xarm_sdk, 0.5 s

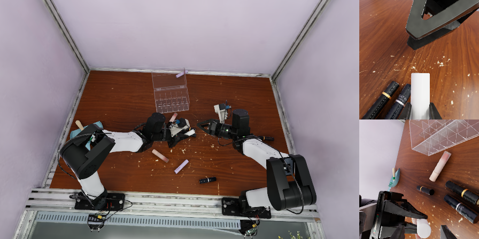R 318 -112 127, 39 85 -36, 24 -47 -85, 37. L 291 -46 84, 26 -86 -44, -95 -30 3, 19. Camera -107 -17 898, 51 0 -86, 4 -100 2
right.set_servo_cartesian([318.3, -112.1, 127.3, -113.0, -22.6, -15.2])
right.set_gripper_position(347)
left.set_servo_cartesian([291.0, -45.8, 83.8, 176.4, -64.0, -69.5])
left.set_gripper_position(175)

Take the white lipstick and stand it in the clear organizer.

right.set_servo_cartesian([313.8, -100.4, 118.7, -112.1, -21.8, -15.5])
right.set_gripper_position(407)
left.set_servo_cartesian([296.3, -47.3, 89.5, 177.6, -64.9, -69.6])
left.set_gripper_position(129)
